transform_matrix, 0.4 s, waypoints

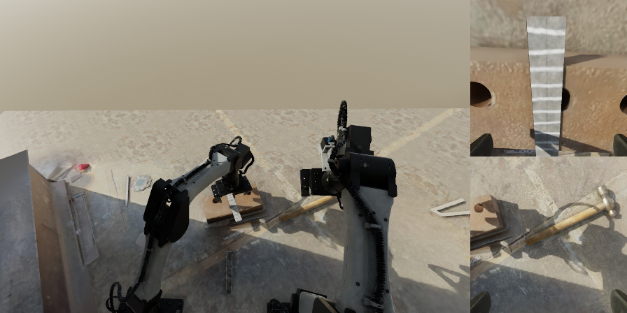R 275 -272 310, 47 -1 -88, 0 -100 1, 94. L 371 -11 81, 2 -1 -100, 37 -93 2, 93. Camera -66 -60 825, 65 5 -76, 3 -100 -3
right matrix: 0.882 -0.002 0.472 0.275 0.002 -1.000 -0.009 -0.272 0.472 0.009 -0.882 0.310; gripper: 0.094
left matrix: 0.931 0.365 0.023 0.371 0.365 -0.931 -0.010 -0.011 0.018 0.017 -1.000 0.081; gripper: 0.093

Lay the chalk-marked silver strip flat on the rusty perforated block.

right matrix: 0.882 -0.002 0.472 0.275 0.002 -1.000 -0.009 -0.272 0.472 0.009 -0.881 0.310
left matrix: 0.937 0.348 0.022 0.343 0.348 -0.938 0.003 0.007 0.022 0.004 -1.000 0.144; gripper: 0.094
